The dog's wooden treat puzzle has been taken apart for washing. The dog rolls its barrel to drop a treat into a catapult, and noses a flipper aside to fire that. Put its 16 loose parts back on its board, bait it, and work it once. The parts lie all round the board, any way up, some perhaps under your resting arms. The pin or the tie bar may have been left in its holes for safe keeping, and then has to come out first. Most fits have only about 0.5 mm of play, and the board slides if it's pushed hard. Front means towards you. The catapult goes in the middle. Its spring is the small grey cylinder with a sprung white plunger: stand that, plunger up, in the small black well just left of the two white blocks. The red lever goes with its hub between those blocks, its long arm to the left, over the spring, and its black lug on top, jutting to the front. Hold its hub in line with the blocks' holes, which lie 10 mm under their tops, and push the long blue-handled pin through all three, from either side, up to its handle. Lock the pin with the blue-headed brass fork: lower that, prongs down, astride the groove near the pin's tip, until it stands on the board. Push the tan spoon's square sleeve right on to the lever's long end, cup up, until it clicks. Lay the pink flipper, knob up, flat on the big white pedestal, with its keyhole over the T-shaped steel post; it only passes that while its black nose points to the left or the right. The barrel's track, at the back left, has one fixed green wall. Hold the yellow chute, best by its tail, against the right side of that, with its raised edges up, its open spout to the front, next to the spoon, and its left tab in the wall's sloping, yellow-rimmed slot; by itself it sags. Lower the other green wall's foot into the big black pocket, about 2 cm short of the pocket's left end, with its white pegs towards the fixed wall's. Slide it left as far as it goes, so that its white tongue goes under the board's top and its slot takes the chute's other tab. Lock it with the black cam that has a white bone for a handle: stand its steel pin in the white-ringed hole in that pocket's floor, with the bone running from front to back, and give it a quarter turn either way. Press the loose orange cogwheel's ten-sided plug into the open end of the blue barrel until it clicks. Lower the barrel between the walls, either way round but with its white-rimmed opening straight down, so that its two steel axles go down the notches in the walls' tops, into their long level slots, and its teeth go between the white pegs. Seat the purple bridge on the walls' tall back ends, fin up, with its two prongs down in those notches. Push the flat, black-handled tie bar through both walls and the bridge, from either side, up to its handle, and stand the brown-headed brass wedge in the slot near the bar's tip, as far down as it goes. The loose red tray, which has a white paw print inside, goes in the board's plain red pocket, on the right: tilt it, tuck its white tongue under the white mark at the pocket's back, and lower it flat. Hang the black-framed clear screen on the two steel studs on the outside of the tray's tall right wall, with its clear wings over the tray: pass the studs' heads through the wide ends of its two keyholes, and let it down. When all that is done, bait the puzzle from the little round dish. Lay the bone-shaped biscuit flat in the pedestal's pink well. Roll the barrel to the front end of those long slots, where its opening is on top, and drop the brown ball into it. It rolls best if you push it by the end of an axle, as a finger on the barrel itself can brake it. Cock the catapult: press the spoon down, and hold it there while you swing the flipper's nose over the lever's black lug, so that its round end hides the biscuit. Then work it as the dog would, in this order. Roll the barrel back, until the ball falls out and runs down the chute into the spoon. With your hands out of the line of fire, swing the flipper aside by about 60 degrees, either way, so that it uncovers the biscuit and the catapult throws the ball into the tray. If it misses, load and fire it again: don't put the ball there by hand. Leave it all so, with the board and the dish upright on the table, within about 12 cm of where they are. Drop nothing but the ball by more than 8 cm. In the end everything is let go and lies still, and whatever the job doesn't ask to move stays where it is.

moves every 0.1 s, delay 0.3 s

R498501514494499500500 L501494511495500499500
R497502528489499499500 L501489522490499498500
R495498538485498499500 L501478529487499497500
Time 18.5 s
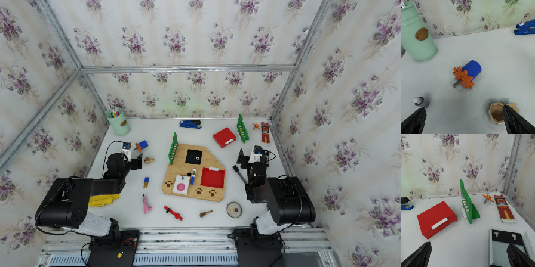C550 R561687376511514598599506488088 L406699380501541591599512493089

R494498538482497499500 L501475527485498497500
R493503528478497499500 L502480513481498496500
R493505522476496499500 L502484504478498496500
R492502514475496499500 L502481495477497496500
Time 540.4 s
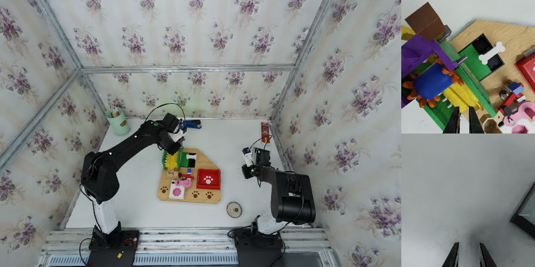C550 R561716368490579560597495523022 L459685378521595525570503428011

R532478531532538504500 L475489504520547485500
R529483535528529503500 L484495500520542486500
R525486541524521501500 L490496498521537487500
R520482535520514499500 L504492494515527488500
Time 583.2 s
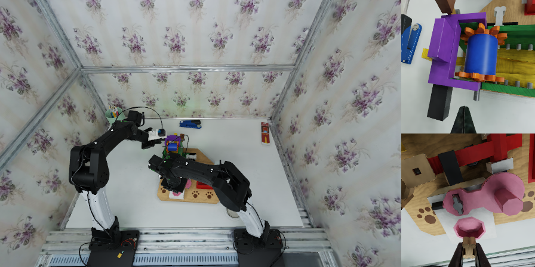C550 R467704330497600500594503466012 L442692392557578524509523403000

R500504501 L500504501
R500504501 L500504501
R500504501 L500504501
R500504501 L500504501
R500504501 L500503501
R500504501
R500504501
R500503501
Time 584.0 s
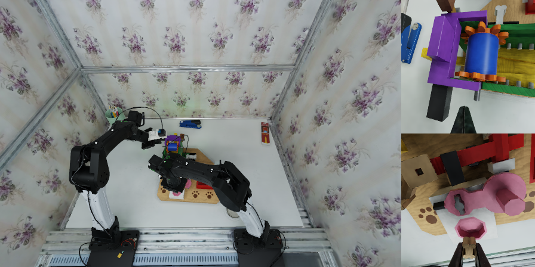C550 R467704330496600500594503466012 L442693392557579524509523403000

hold
hold
hold
hold
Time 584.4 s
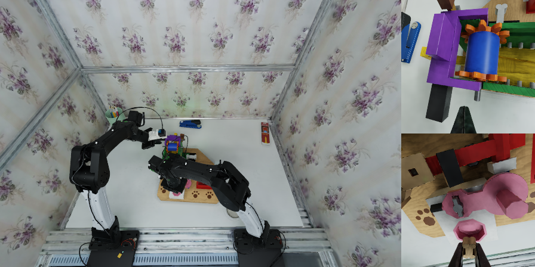C550 R467705330497600499594502465012 L442693392557579524509523403000

hold
R500502501 L501503501
R500505500 L503505501
R501507500 L505507502
R502510499 L506509502
R503511499499500498490 L506511502
R503511500 L505512502
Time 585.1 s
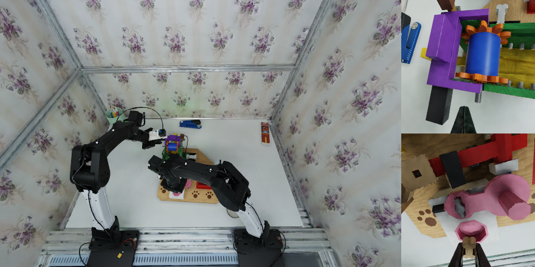C550 R467706330497600501594503466012 L443693392557579524509523403000

R503509500 L503510501
R503508499 L503511500
R503508499 L503511499
R504509499 L504512499
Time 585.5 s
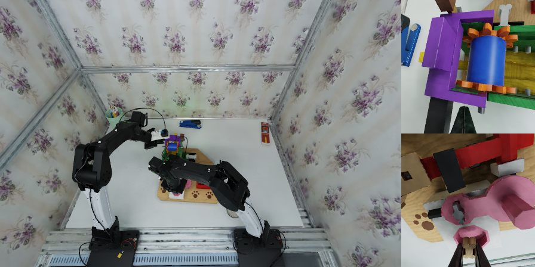C550 R467708330498600500594502465012 L445695394557578524509524403000

R503510499 L502511497
R503512499 L500509497
R503510499 L499508496
R503507499 L499508495
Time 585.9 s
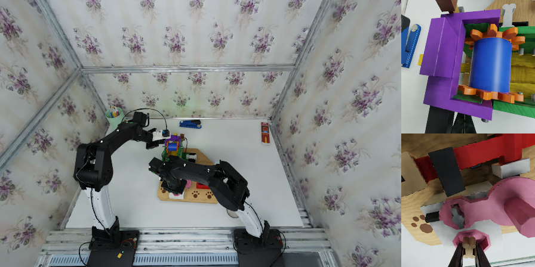C550 R467710330497600500594502465012 L447696395557578525509525403000

R503504500 L499508495
R503503499 L499508495
R503503499 L499508495
R503503499 L499508495
